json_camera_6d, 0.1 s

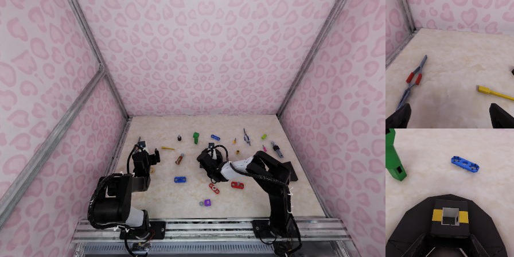R 111 165 963, 7 -28 96, 100 -3 -8, 46. L -257 132 920, -13 -45 88, 99 -14 8, 92. Camera 872, -1 -66 -75
{"right": {"position": [0.111, 0.165, 0.963], "rotation": [-0.053, -0.961, -0.273, 0.996, -0.031, -0.084], "gripper": 0.046}, "left": {"position": [-0.257, 0.132, 0.920], "rotation": [-0.087, -0.883, -0.460, 0.987, -0.138, 0.078], "gripper": 0.092}}

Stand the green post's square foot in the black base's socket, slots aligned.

{"right": {"position": [0.110, 0.158, 0.949], "rotation": [-0.010, -0.954, -0.300, 0.997, 0.012, -0.073], "gripper": 0.045}, "left": {"position": [-0.257, 0.132, 0.920], "rotation": [-0.087, -0.883, -0.461, 0.987, -0.138, 0.078], "gripper": 0.092}}
